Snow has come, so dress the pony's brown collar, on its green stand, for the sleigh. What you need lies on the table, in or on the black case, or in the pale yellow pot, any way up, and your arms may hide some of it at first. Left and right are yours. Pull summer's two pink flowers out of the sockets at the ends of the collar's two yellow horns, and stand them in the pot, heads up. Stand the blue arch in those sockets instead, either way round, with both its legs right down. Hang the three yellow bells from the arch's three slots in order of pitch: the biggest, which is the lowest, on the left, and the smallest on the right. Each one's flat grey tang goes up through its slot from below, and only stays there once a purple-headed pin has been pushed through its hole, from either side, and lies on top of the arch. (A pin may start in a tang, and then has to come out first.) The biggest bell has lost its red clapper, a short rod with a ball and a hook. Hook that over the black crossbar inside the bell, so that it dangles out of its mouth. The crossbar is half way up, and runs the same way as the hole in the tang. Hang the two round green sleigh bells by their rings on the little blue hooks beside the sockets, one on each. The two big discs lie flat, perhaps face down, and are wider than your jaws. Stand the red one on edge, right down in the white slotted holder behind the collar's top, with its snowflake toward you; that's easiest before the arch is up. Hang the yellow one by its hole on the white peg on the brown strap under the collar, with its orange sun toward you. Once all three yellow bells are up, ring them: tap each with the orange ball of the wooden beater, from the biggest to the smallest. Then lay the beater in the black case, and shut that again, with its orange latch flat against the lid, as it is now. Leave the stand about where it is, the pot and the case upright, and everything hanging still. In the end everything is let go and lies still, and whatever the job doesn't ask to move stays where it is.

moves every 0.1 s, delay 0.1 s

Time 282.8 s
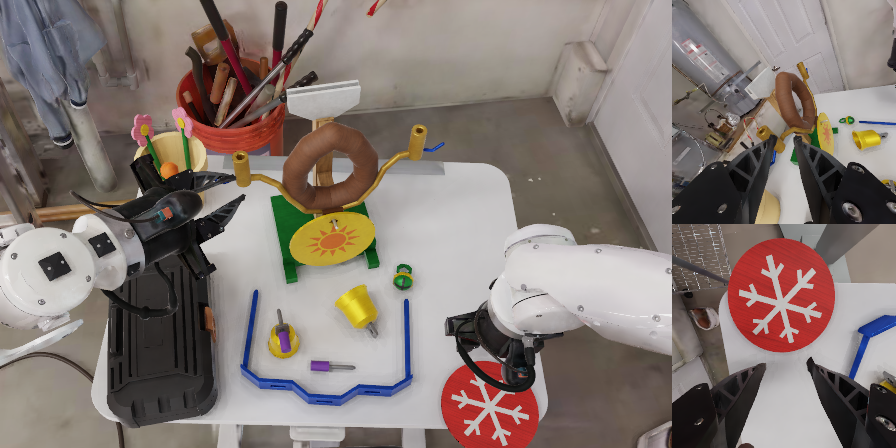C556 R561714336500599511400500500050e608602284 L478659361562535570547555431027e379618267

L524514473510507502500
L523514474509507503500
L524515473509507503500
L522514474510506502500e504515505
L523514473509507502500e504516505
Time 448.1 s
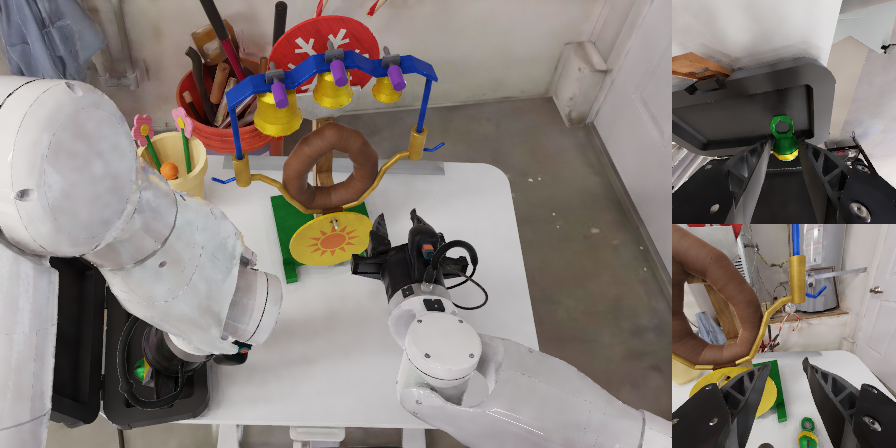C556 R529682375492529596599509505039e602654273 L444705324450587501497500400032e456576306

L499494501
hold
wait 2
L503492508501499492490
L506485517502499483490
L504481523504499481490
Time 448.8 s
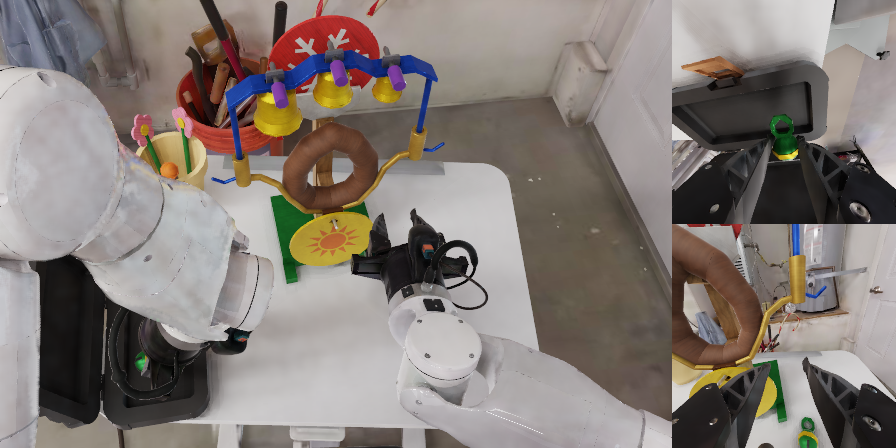C556 R529682375492529596599509505039e602654273 L446700328461592503497502400032e452570301

L505482521504499482490
L506481520503498482490
L506481521503498482490
L505481523504499482490
L505481522504499481490e458500486
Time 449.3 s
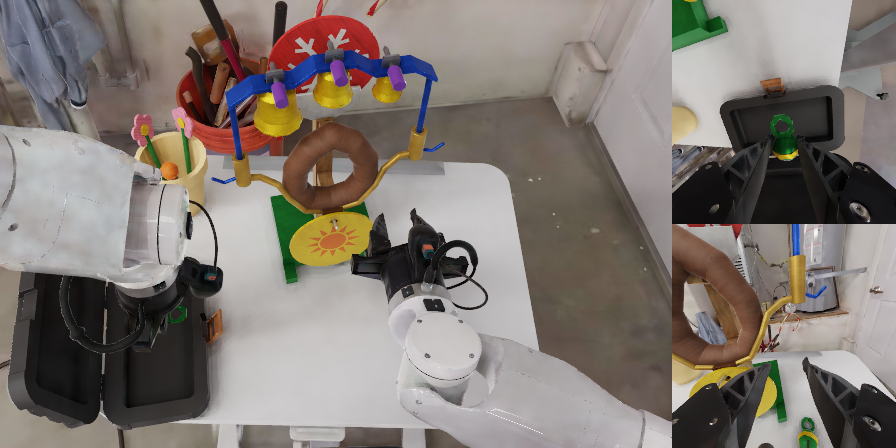C556 R529682375492529596599509505039e602654273 L450691338495599509500509400032e433563293

L505481522504498481490e459504487
L506481523504498482490
L506481523503499482490
L505481523503499481490
L504481524504498481490
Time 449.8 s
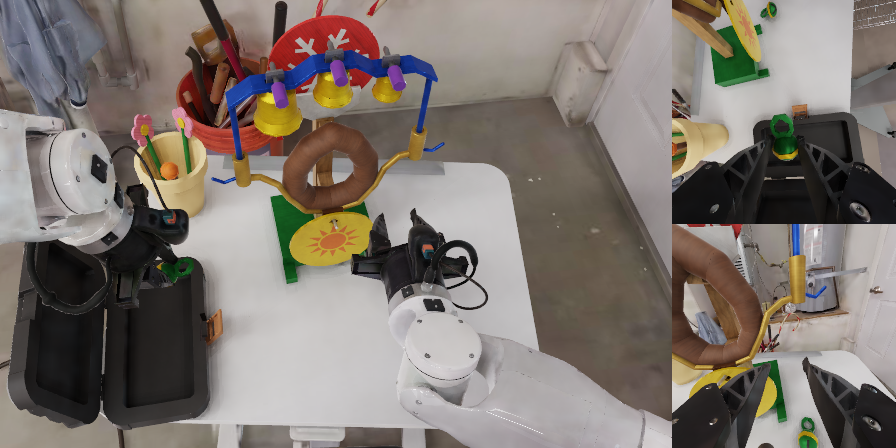C556 R529682375492529596599509505039e602654273 L454681350530594516506515401032e415566287

L504482523504498482490
L505483522503498482490
L506482522503499481490e474523498
L506481523504499481490e475525499
L505481523504498482490
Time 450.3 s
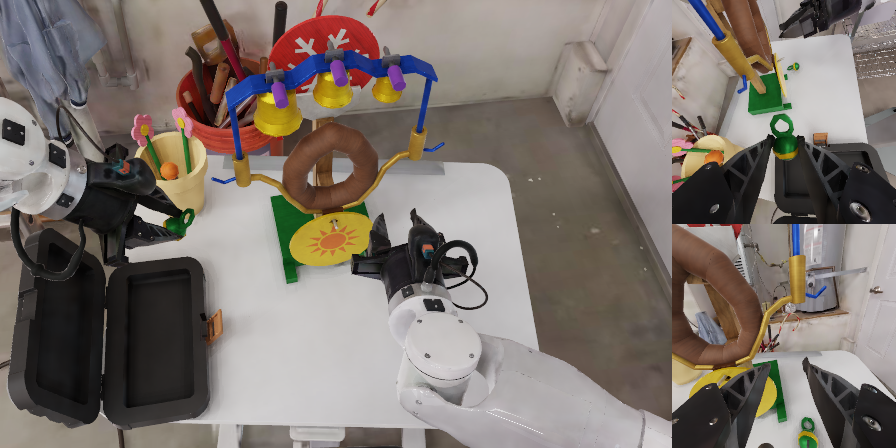C556 R529682375492529596599509505039e602654273 L457672361559577523514518403032e402575285

L508482522503499482490
L509484523503499482490
L507494516502499489490
L506502508501499496490
L507503504
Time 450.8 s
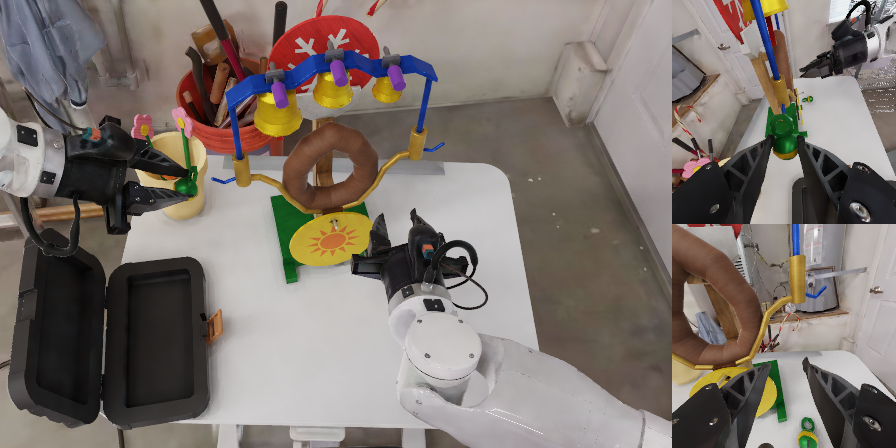C556 R529682375492529596599509505039e602654273 L460666369575560527520518404032e398584287

L507502504
L506502504
L506502504500500498490e499507504
L505502504e499507503
L502502502
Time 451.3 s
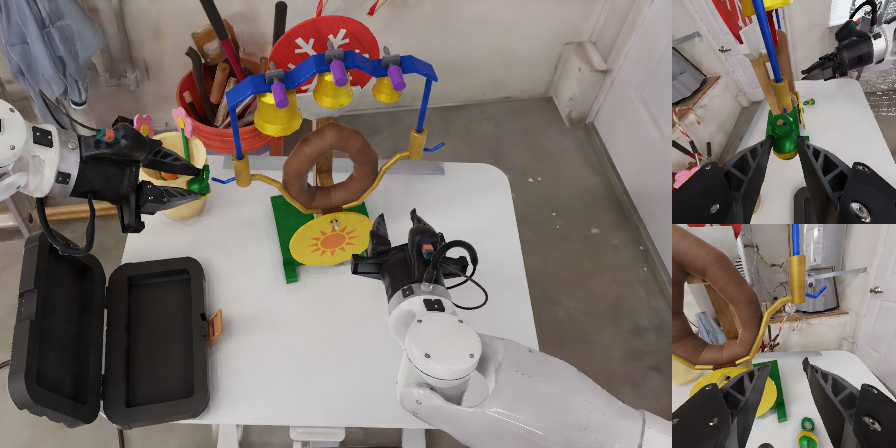C556 R529682375492529596599509505039e602654273 L463668371576558527521518404032e398586289

hold
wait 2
L501500500500499497490
L501501500500498494490
L503504500500499496490
L507506501
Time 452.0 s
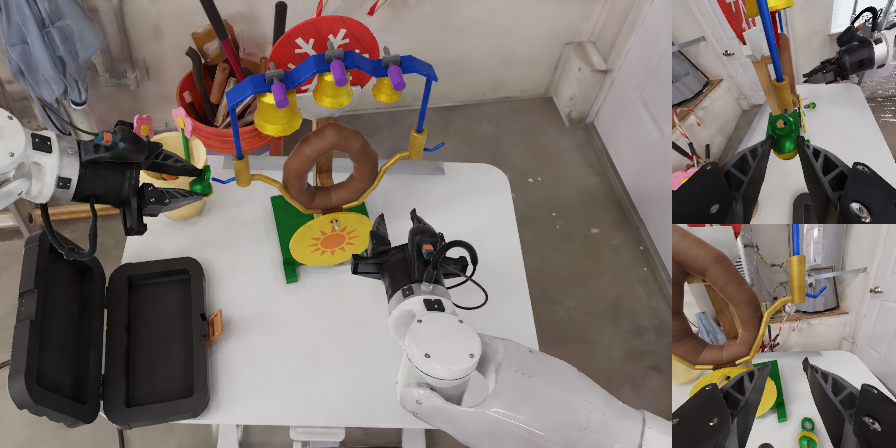C556 R529682375492529596599509505039e602654273 L464669371579555528523517404032e398588290

L509506502500500498490
L508506502500500496490
L507506502501500494490
L506505502502500493490
L503504501501499496490
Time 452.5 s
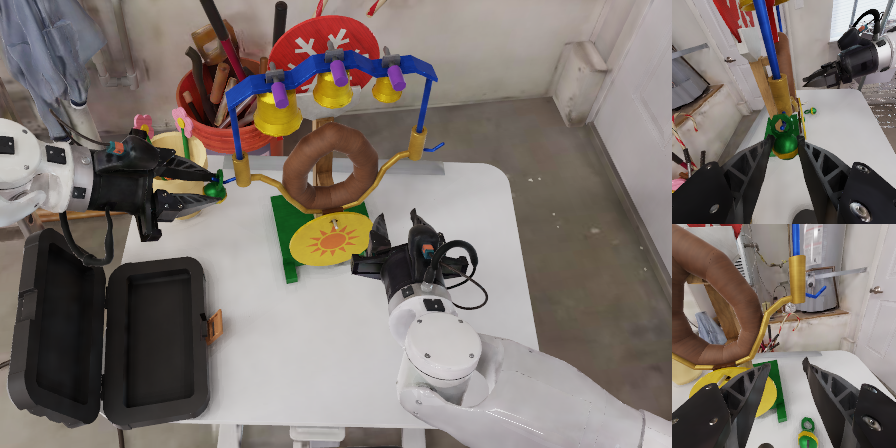C556 R529682375492529596599509505039e602654273 L469672372583548529523517404032e398592293

L502503501501499495490
L505503501501500493490
L502505501500500495490
L503503501501500493490
L504502501502500490490
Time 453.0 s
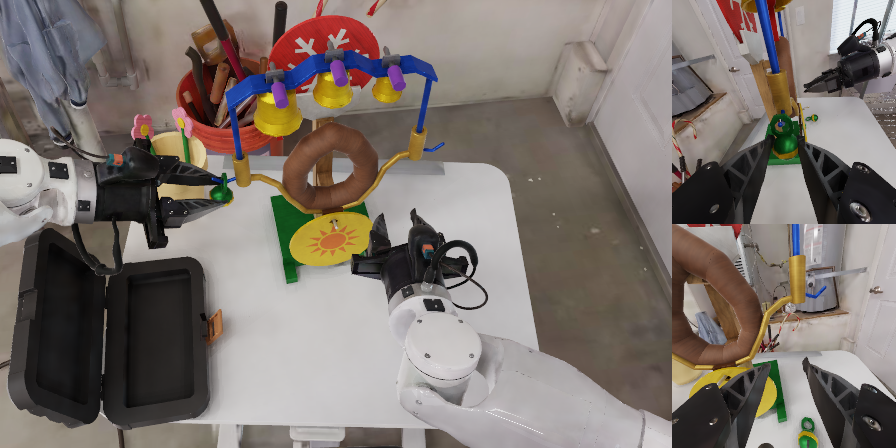C556 R529682375492529596599509505039e602654273 L471673373588538530526517405032e398597294

L501504499501500494490
L499502500
L498502500
L498502500
L498502500
L499502501
L499502501
L499502500e497503498
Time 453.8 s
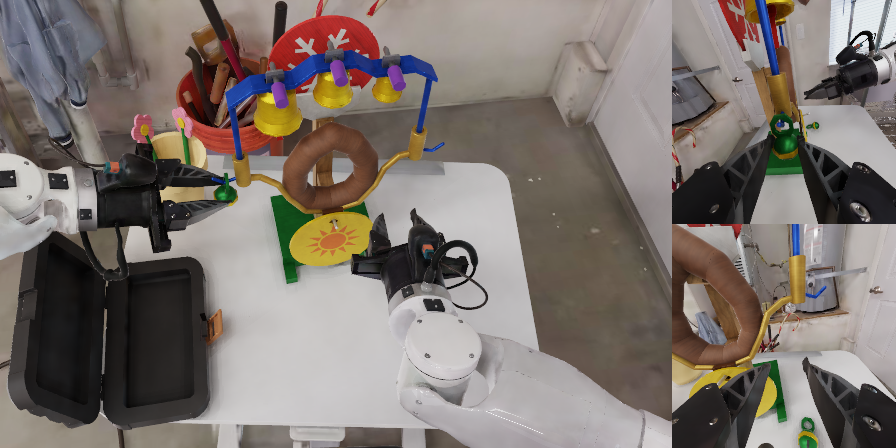C556 R529682375492529596599509505039e602654273 L471673372590532530526516405032e397601295

L499502500
hold
hold
hold
R500504497493498499500 L499501500499499500514
R500507494486496498500 L499501500499499501513
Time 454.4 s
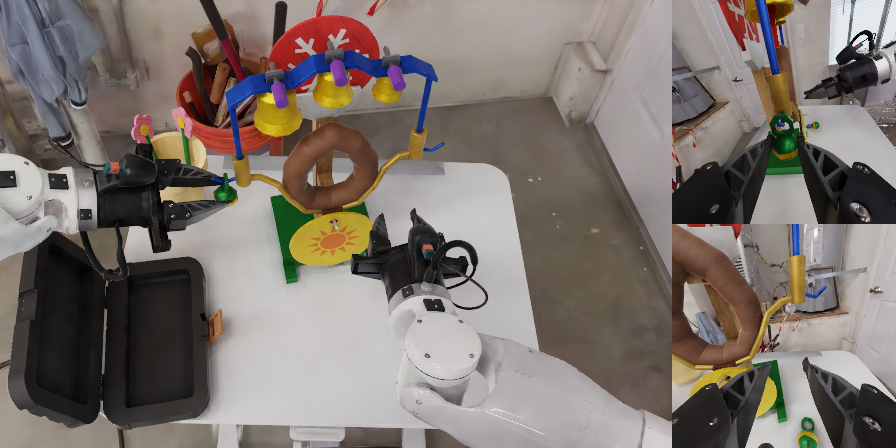C556 R529684374492534594599509506039e602652273 L471674372589533531527516405033e397601294

R500502495485495497500 L499500500500500500510
R500502495485495497500 L501497499
R500503495485495497500 L491494497
R501503496486496497500 L481491494
R502504498486497496500 L476491493
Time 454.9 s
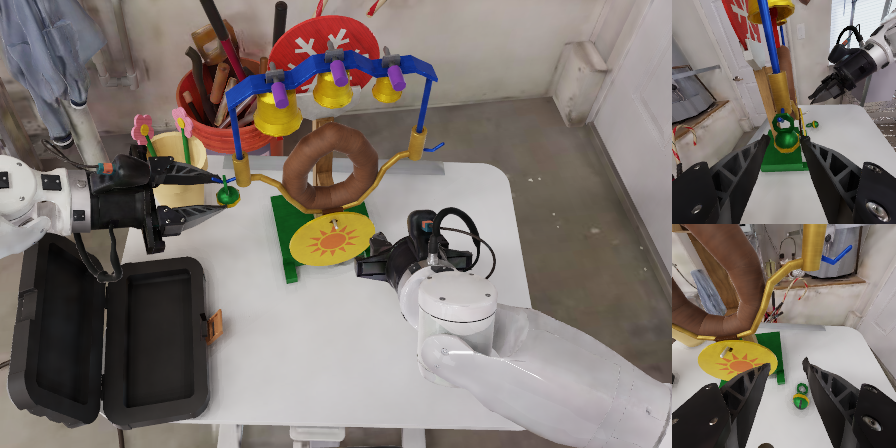C556 R528688370487561578599505513039e603648277 L467672371589533531527516405043e395601292

R502506498486497495500 L476491492
R502507500486497494500 L486494495
R503508500486497493500 L496498499
R504510501486497492500
R505512502485497491500
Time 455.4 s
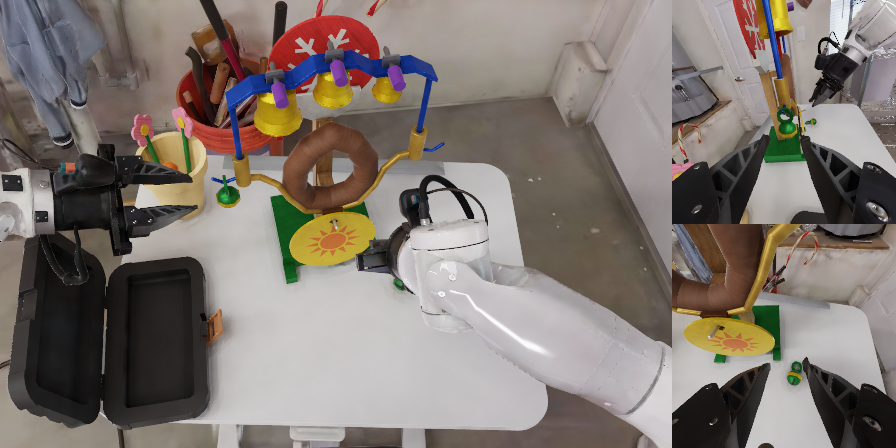C556 R530694368492582557598496519039e599646285 L461670369589533531527516405043e392600288

R504515500485499491500
R504515499486500491500
R503517496488502491500e487486524
R503515496492504492500e490483521
R503509497495502495500
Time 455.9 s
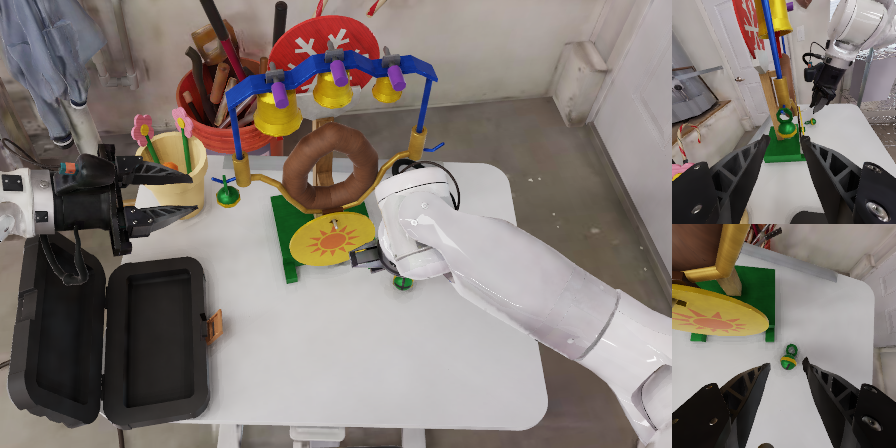C556 R531702366507593537597485520039e591643296 L461670369589533531527516405043e392600288

R501508496497502497500
R502508496497504496500
R500509495497503497500e496486511
R500507497498503497500e498481511
R504506497498502496500
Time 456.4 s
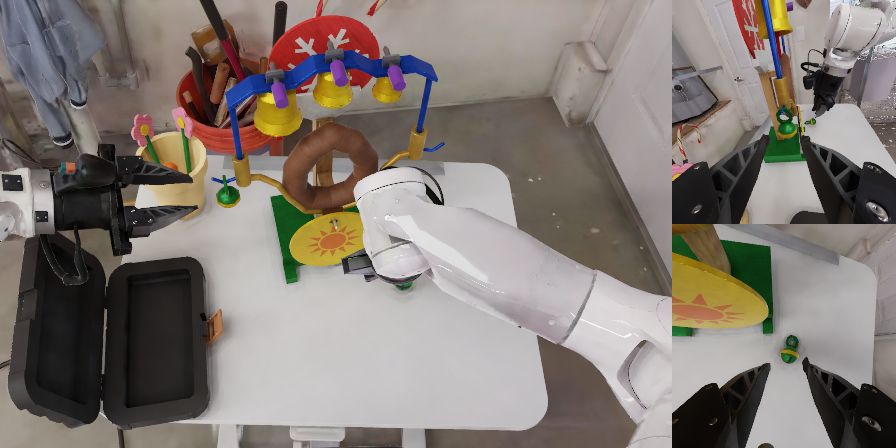C556 R532706364514594532597480515039e588640301 L461670369589533531527516405043e392600288

R501507496498502497500
R501507496498503497500
R500505497e498489507
R500502499e501488505
R503499501
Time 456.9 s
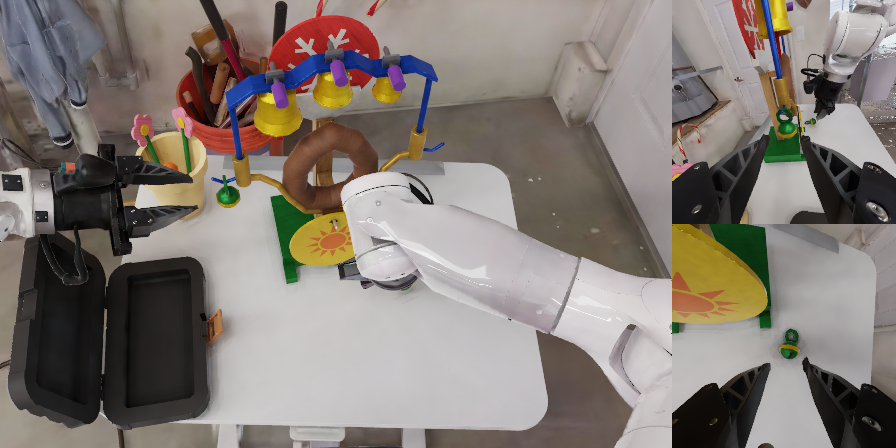C556 R532708363518594529596477513039e586637303 L461670369589533531527516405043e392600288

R502501499
hold
hold
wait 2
R502510503
R505521507
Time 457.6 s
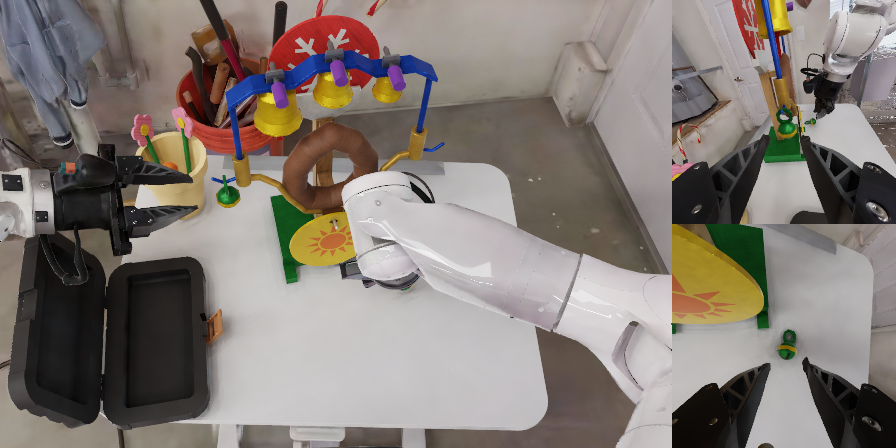C556 R532709364518594529597477513039e586636304 L461670369589533531527516405043e392600288

R507526507499501500500
R507526507e494497505
R504515504e496493506
R503503502
R500499502500500500461
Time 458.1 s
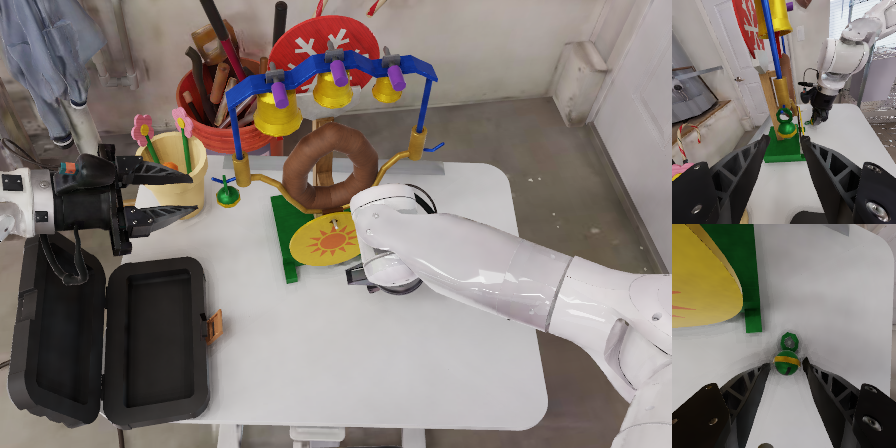C556 R535718366518594528597478512039e585636304 L461670369589533531527516405043e392600288

R500500501500500500461
R500500501500500500469
R499500500500500500469
R500500500500500500469
R500487500
R500475500
R500467503
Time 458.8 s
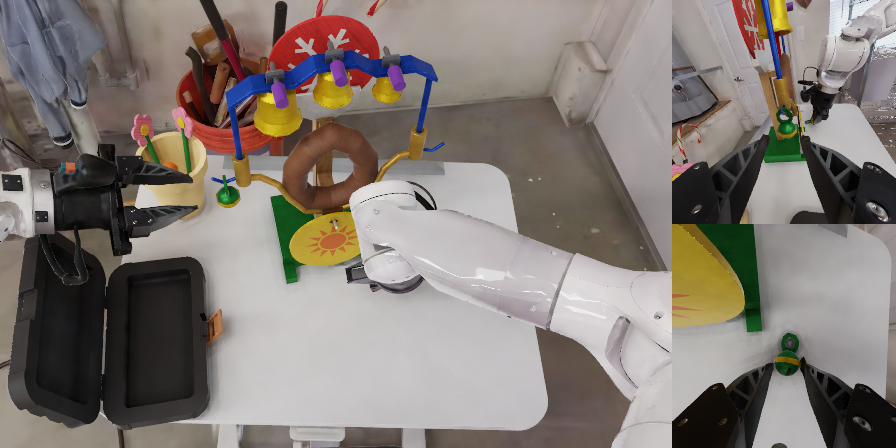C556 R535714366518594527597478512032e585634305 L461670369589533531527516405043e392600288

R500468502e504474505
R500480502500500500471e502480505
R502493503501500499471
R501501500500500499471
hold
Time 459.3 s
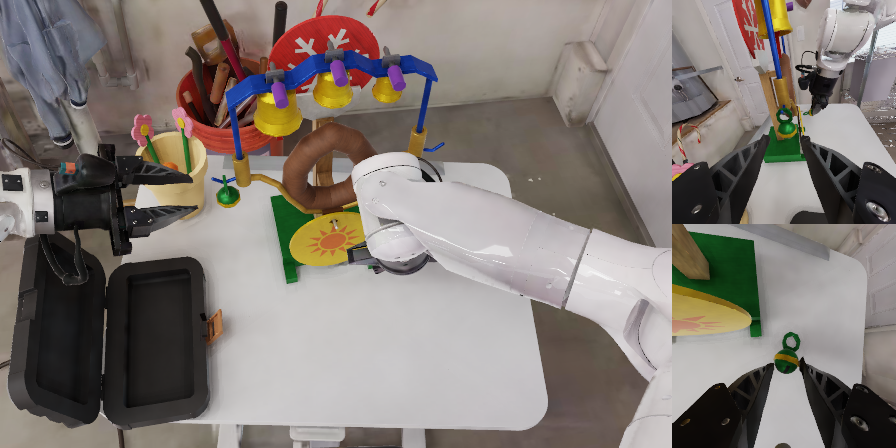C556 R535706366518594528597477512030e588628305 L461670369589533531527516405043e392600288

hold
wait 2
R503495502505497504490
R505489505510493507490
R506486505511492508490
R504487504511492509490
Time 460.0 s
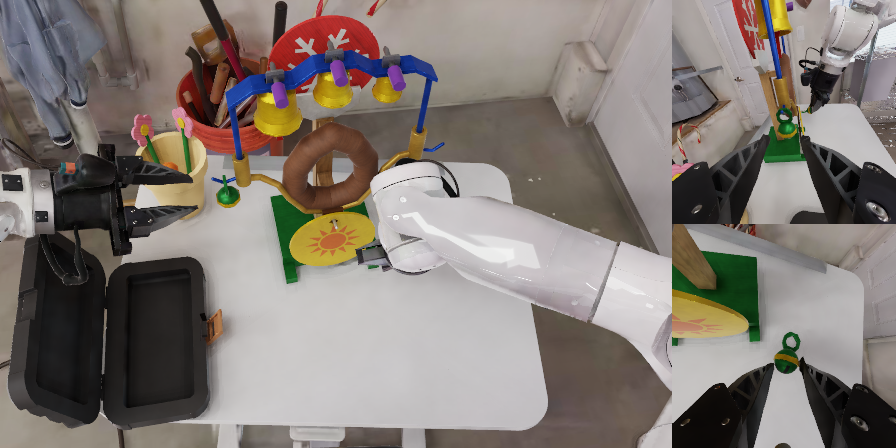C556 R536702369508592539597484518030e595627299 L461670369589533531527516405043e392600288

R505487504511493509490
R505487504511493508490
R505486505512492508490
R505487504512492509490
R506487504511493509490
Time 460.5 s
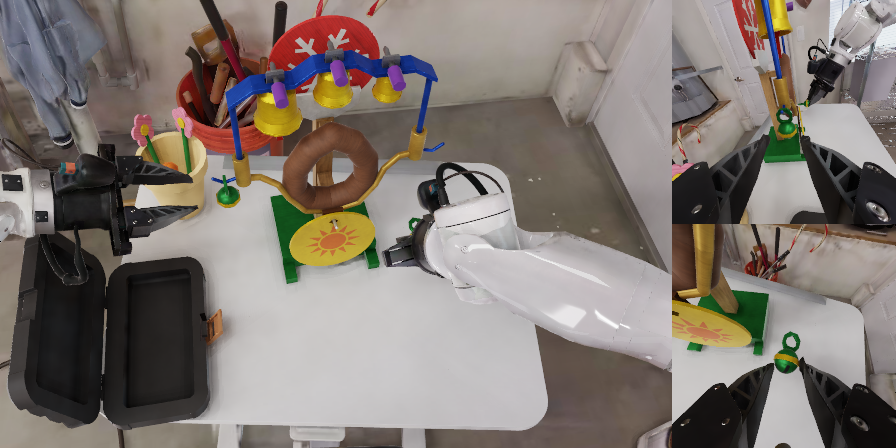C556 R539696372487581558595495530030e607625286 L461670369589533531527516405043e392600288

R506487504511493508490
R507487505512493508490
R507489504511492508490
R507489503511492508490
R508488504511493507490
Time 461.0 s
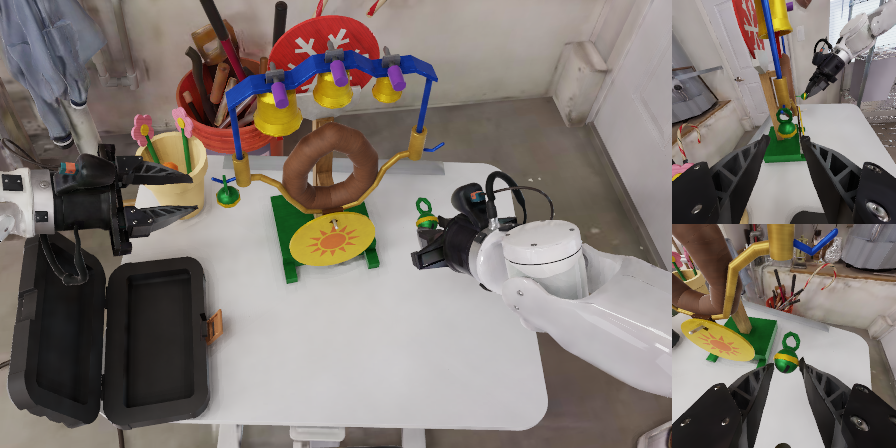C556 R541688375465562570590502543030e614623273 L461670369589533531527516405043e392600288

R509490504510493507490
R508489505511493508490
R509489505511493508490
R509490504511493508490
R509490505511493507490
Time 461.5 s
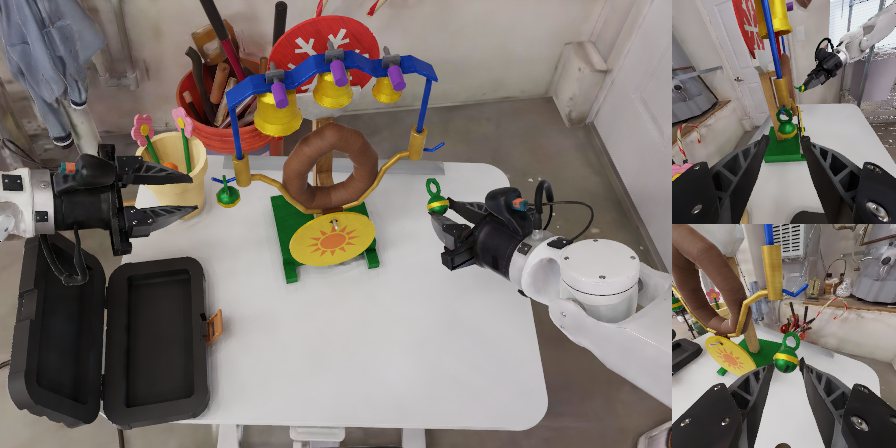C556 R544681377446540574582506556030e617622267 L461670369589533531527516405043e392600288

R509491505511493507490
R509489506511493508490
R508490505511493507490
R508489505511493507490
R507490505511493508490
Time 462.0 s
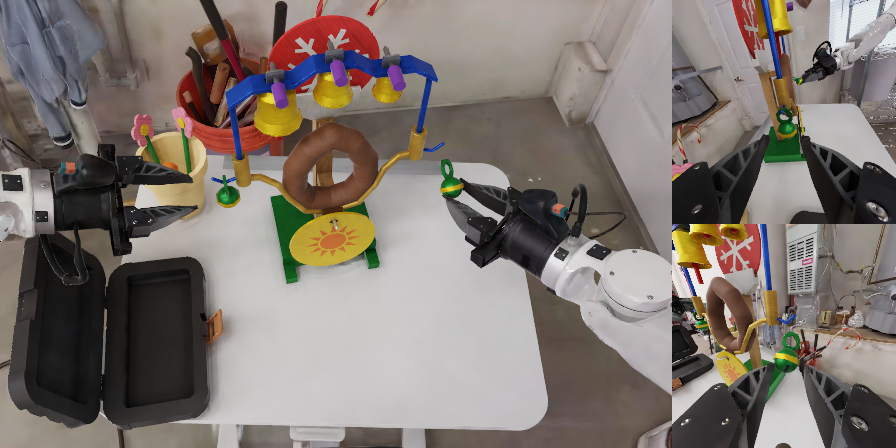C556 R547674380432515571573504569030e615624268 L461670369589533531527516405043e392600288

R508489507512492509490
R508487507513491509490
R506488510511494507490
R503491510509495505490
R497493508505497503490
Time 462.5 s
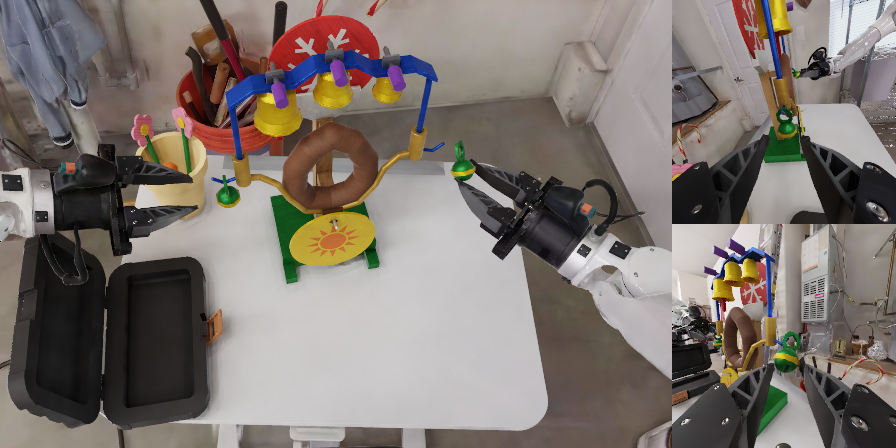C556 R549668383422490561561500579030e612630275 L461670369589533531527516405043e392600288

R497497508
R495497506e497507502
R494496506e497507502
R494497505501500501490
R495498504
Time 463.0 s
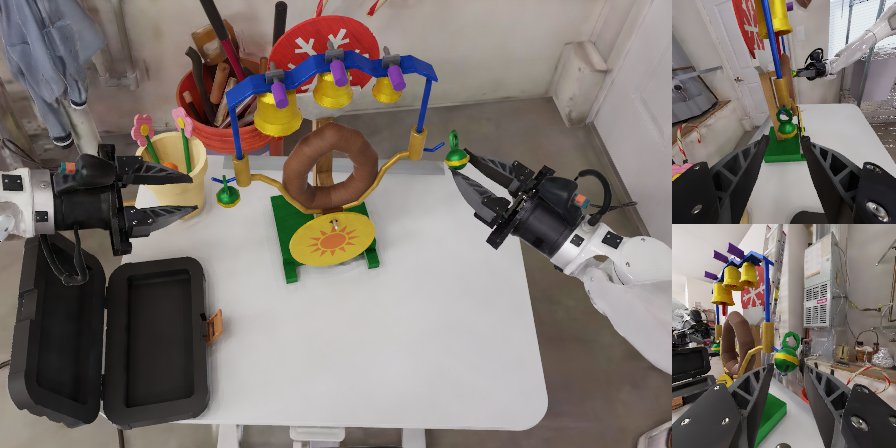C556 R547667386422489561561500579030e610633278 L461670369589533531527516405043e392600288

R497498502
R499498501
R499498501
R499498501
R500498501
R500498500
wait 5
R501500501
R502501501
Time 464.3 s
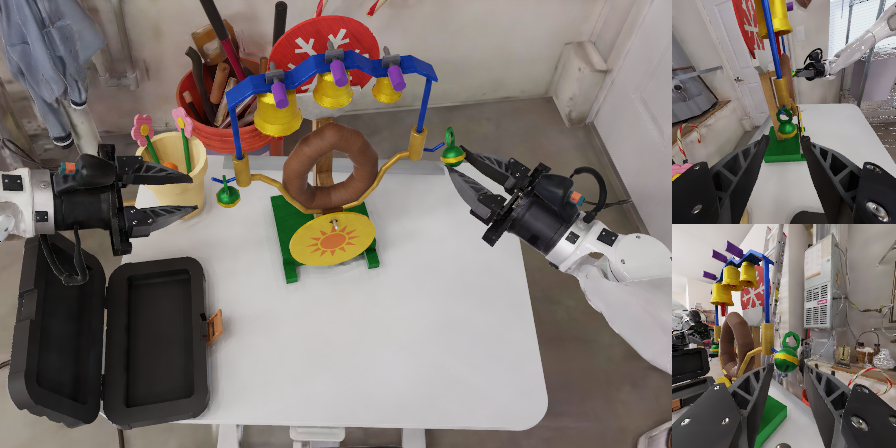C556 R546667387421488561561499579030e609634279 L461670369589533531527516405043e392600288

R498504501
R493506500
R491508498501499501490
R492509498
R494510500504499503490
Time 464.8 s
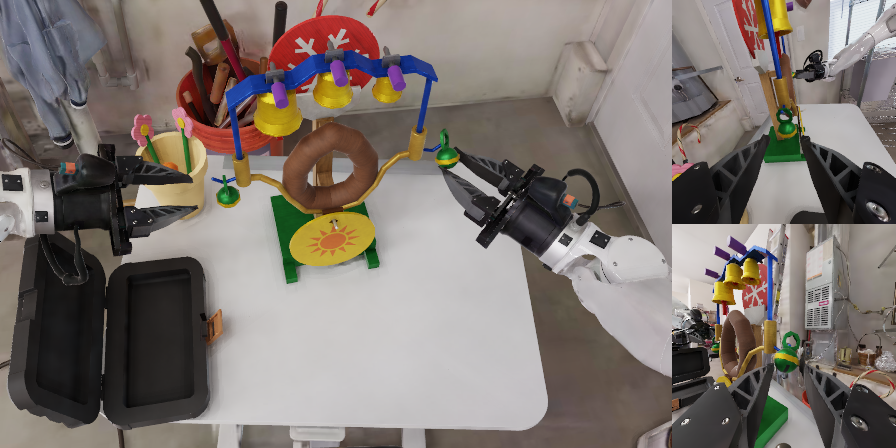C556 R543668386421487560561499580030e607637281 L461670369589533531527516405043e392600288

R495508501508498505490
R495510501507498505490
R497508502507498504490
R499506502505499502490
R500506503505500503490e484521504
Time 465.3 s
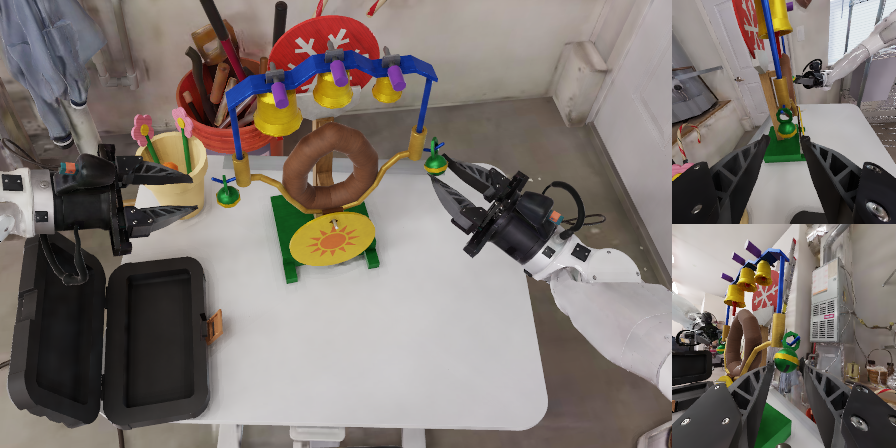C556 R541671387420473554557493582030e598646286 L461670369589533531527516405043e392600288

R499504502507499505490e477527506
R498506503508499506490
R501505504508500506490
R502505503504501503490
R503503503
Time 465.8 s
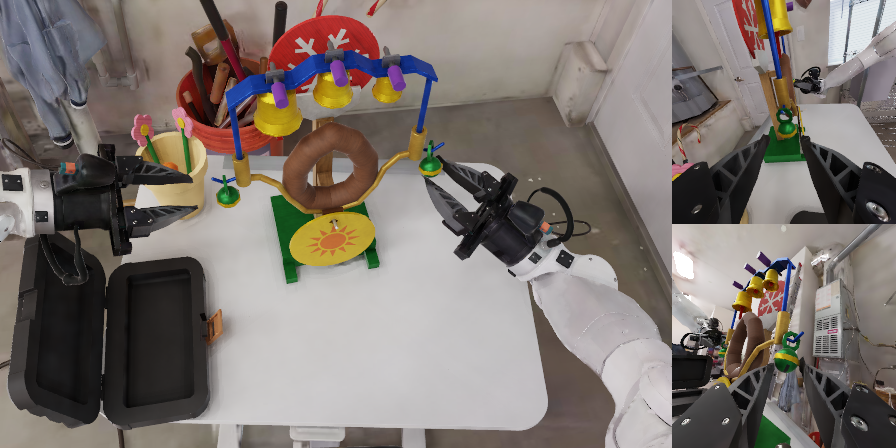C556 R539673387422460548556487582030e588655290 L461670369589533531527516405043e391600288

R502501501
hold
hold
R501501500500500500516 L498497503501492500495
R501501500500500500516 L495494507503484499495
R500501500500500501513 L496491505503482497492
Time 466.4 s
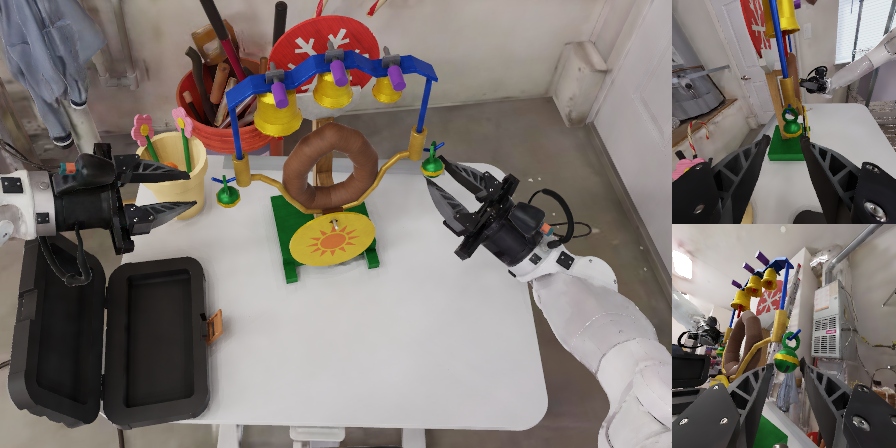C556 R540673387422460548557487581042e587655290 L459669371585532542538518409039e389599284

L496492505502482497494
R508501494 L496492505502482498491
R517500488 L496493505503482498494e488507481
R522500486 L497496504503482497492e490510486
R520501486e509505484 L497499505502482496494
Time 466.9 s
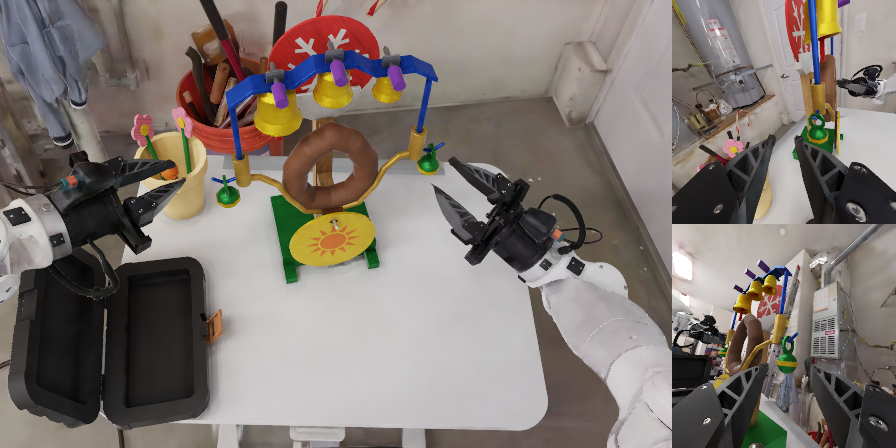C556 R546673384422460548557487581044e589655288 L455665376565526571568521430027e385599276

R512501492e503507489 L498505504502483497494
R506499499 L497508505502483497500
L497512504502482497500
L496515505502482497500
L498520503501483497500e511517523
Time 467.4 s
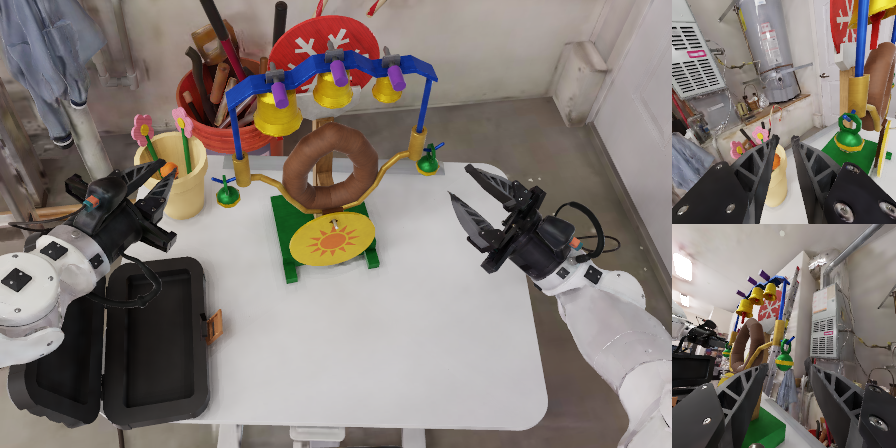C556 R549673382422460548557488581044e591657285 L451670379537519591589520459022e387604281

L496522504502482497500e514521526
L497522504502484496500
Re498505496 L498520504501487497500
Re498506495 L497516504501489498500
R502498500 L498509502500494499500
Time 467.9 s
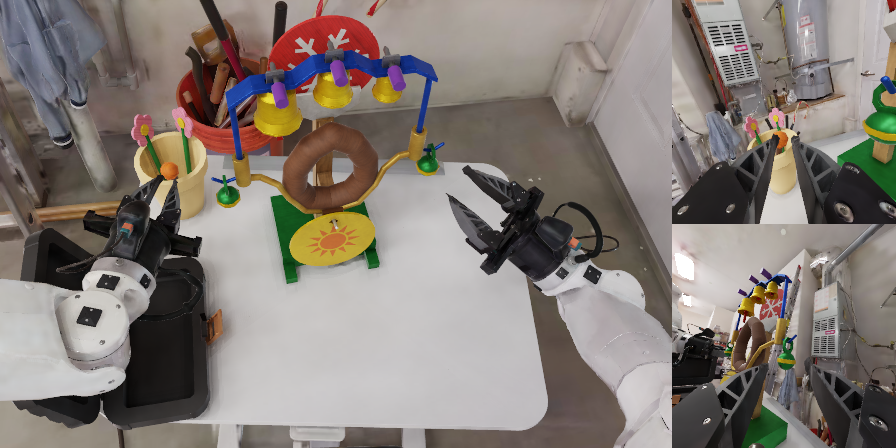C556 R548673382422459548557488582044e590657285 L449680382511515598598516486022e394612293

L498507502500495499500
L496507503501493499500
L499508501501494499500
L498507501501495499500
L498507502500495499500
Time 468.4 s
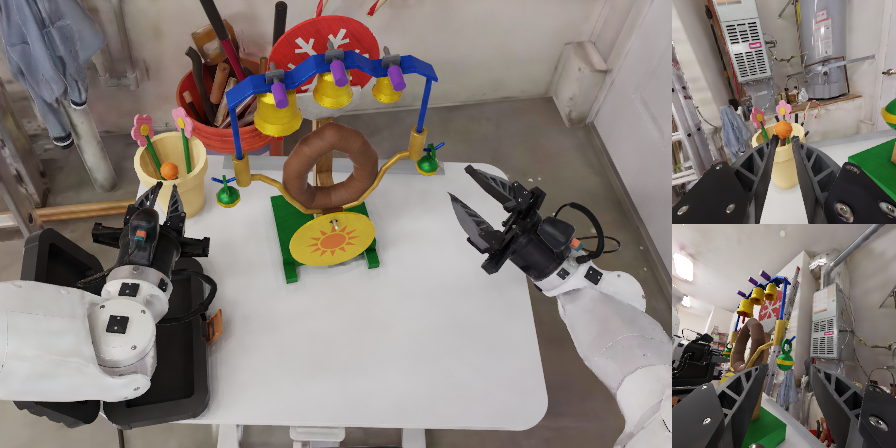C556 R549673382422460548557488581044e590658284 L448683382502514599599515496022e398616297

L498507502500495499500
L499505502501496499500e503512502
L499503501e500509499
Re498504497 L498501500
Re498504497
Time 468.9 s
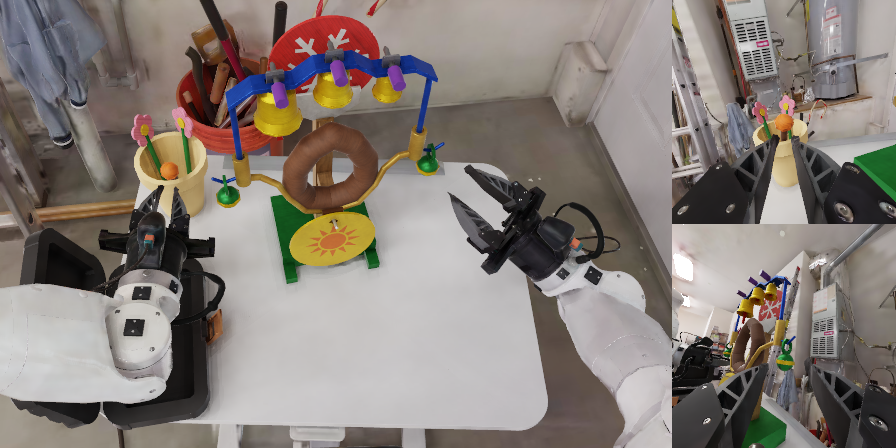C556 R548673382422460548556487582044e590658284 L447685383497513599599514501022e400620299

R502498501
hold
hold
hold
hold
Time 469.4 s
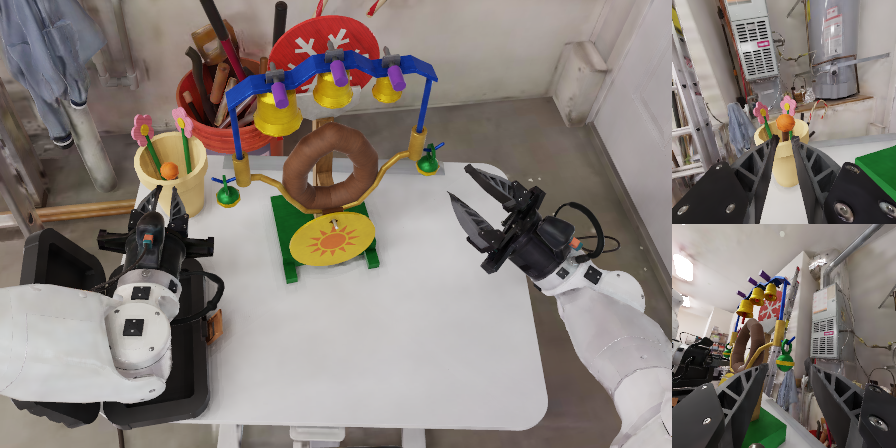C556 R549673382422459548557487581044e590659284 L447685383497513599599514501022e400620299

hold
hold
hold
L500502511
L500503522
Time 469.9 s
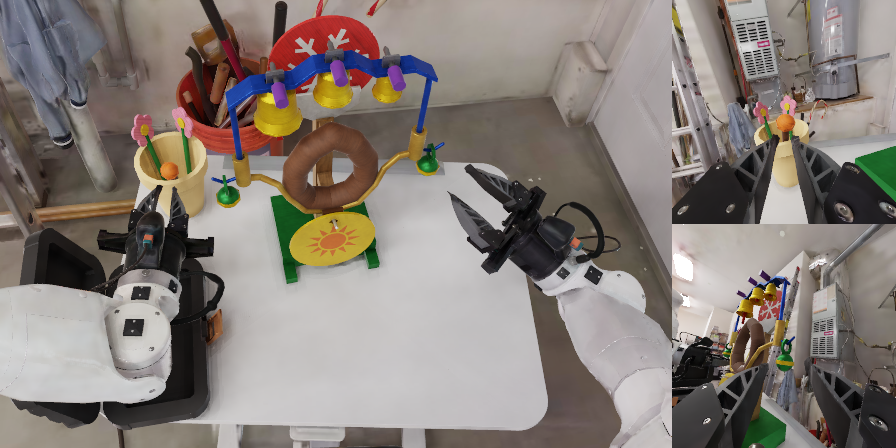C556 R549673382422459548557488581044e590659284 L447686385497513599599514501022e400620299

L500502526
L499503526
L500502515
L500500505e499505499
L501501500500500499478e498504498
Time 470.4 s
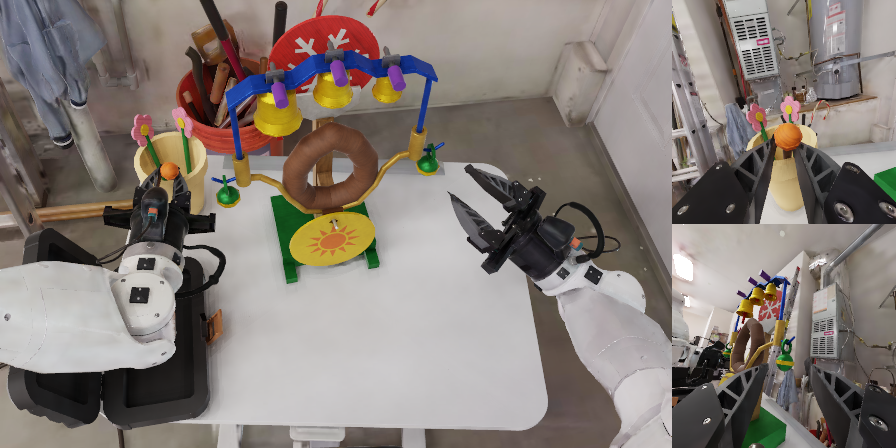C556 R549673382422460548557488581044e590659284 L447687394497513599599514501022e403621301

L500500500500500499478
L501499501500500500489
L501500501500500500489
L501500500500500500489
L500493497
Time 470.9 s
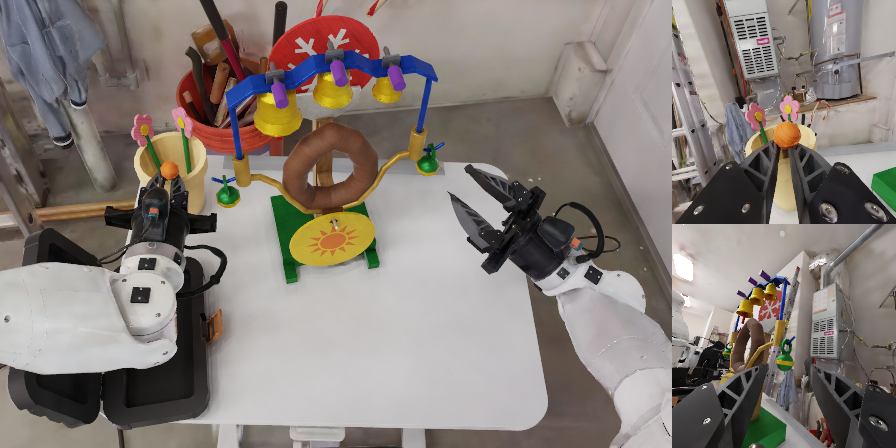C556 R549673382422460548557488581044e590659284 L447687394497513599599514502012e402621300

L501486494
L502477490
L504473487
L505468484
L505466483e483489484
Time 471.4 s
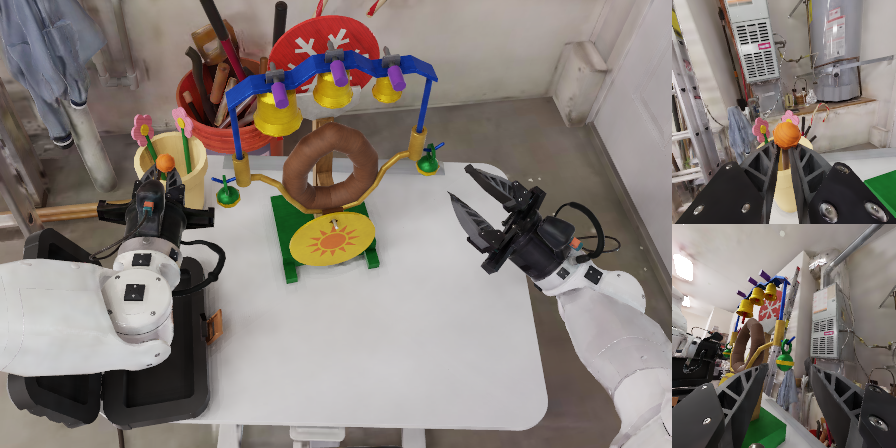C556 R549673382422460548557488581044e590659284 L448675389496513599599514502012e398616297

L505465483e482492482
L506463483
L507463483
L506464483
L504478490
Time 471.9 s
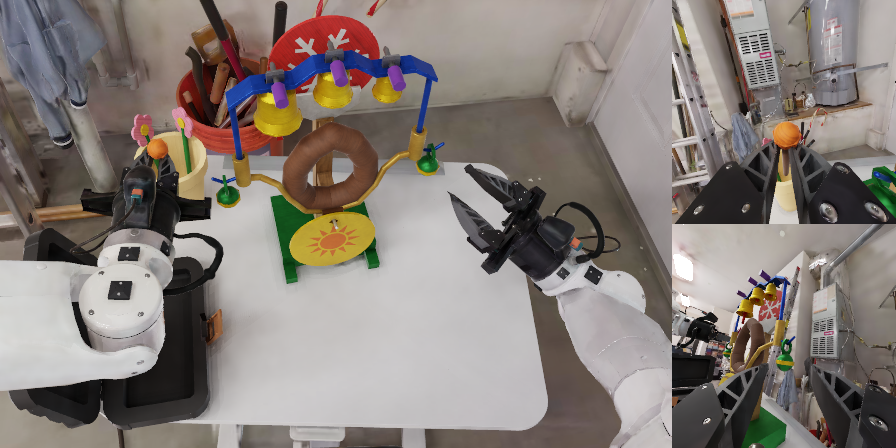C556 R549673382422460548557488581044e590659284 L450657380496513599599514502012e391611290

L502492497e496502495
Le498505497
hold
hold
hold
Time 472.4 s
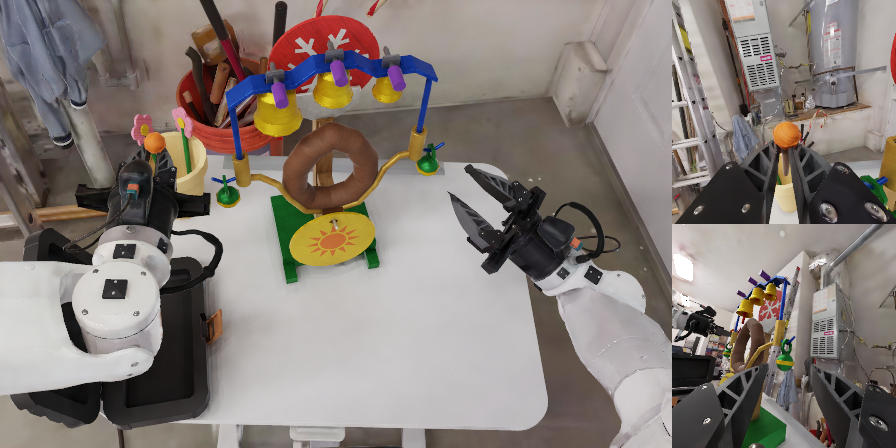C556 R549673382422460548557488581044e590659283 L450655379496513599599514502012e388610285

R488504491498495497500 L499500494496505501490
R476508481497491495500 L497499488492509503490
R477507481497491496500 L494497488493507502490
R476508481497490496492 L499497489494508501490
R474508479496489495492 L500498488493509501490
R477507481497490496495 L499498490494507501490
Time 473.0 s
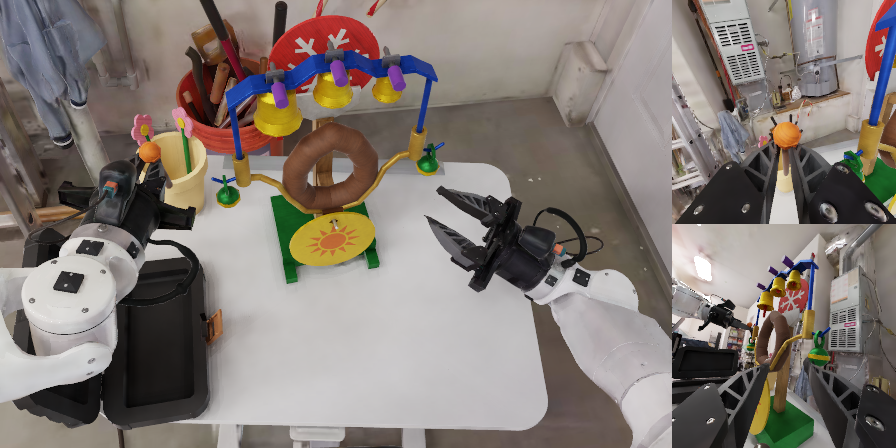C556 R536677372412469535540488591038e593658281 L450655373512527596597516483012e382609273

R477507481497491496495e501502495 L505497490494507500490
R474508479496490495500e501502495 L511497487493510498490
R479504483498491497500 L510495489495509498490
R478505483498491497495 L513495489495508497490
R473508480496489496495 L521495487493511496490
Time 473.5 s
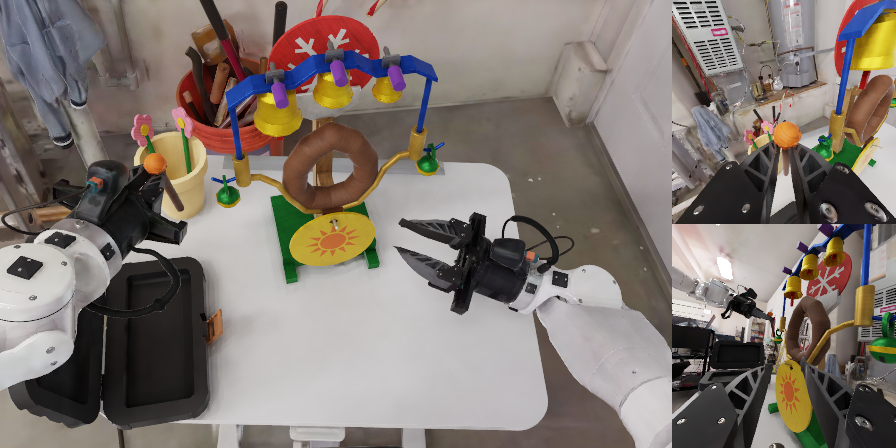C556 R525681362405478521523491597031e594658279 L455655367528537589594510466012e378609263

R476506481497490496500 L518494489494510496490
R489502491499496498500 L521495490495509496490
R498500498 L529498489494510496490
L519499494497506498490
L518501497498504498490e503501511
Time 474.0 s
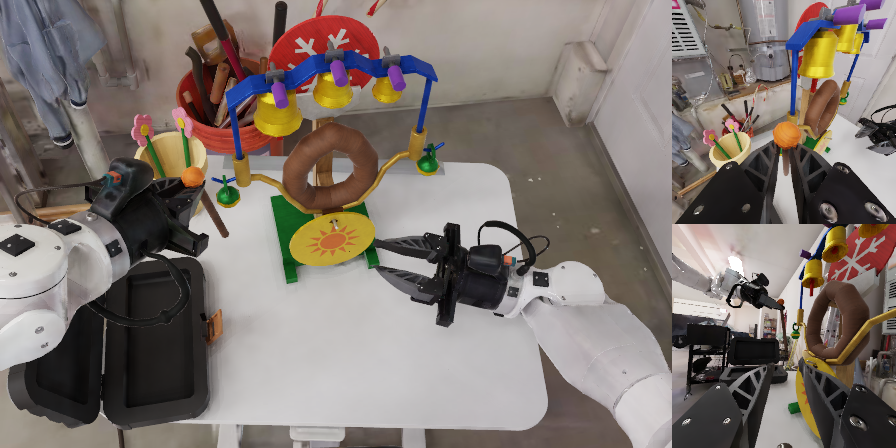C556 R519683357403482514515493599029e595657279 L468654361545543578587500450012e379609264

L529505495496506497490e506499520
L526505495497506498490
L525506498498504499490
L530508498497503498490
L531509498497504499490
